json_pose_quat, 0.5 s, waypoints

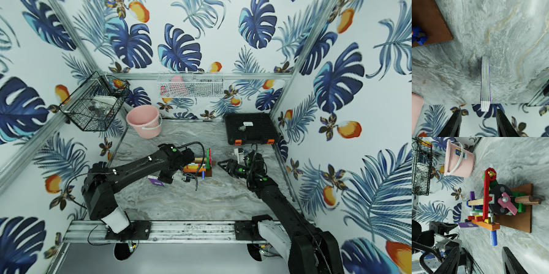R 272 -148 164, 47 79 -39, 6 -47 -88, 50. L 229 148 133, 12 42 -90, -98 18 -4, 41. Camera -56 -61 808, 63 0 -78, 0 -100 0
{"right": {"position": [0.272, -0.148, 0.164], "rotation": [0.505, -0.828, 0.098, -0.223], "gripper": 0.050}, "left": {"position": [0.229, 0.148, 0.133], "rotation": [0.185, -0.629, 0.744, 0.127], "gripper": 0.041}}

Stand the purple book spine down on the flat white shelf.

{"right": {"rotation": [0.505, -0.828, 0.097, -0.225], "gripper": 0.051}, "left": {"position": [0.221, 0.160, 0.132], "rotation": [0.199, -0.623, 0.741, 0.150], "gripper": 0.042}}
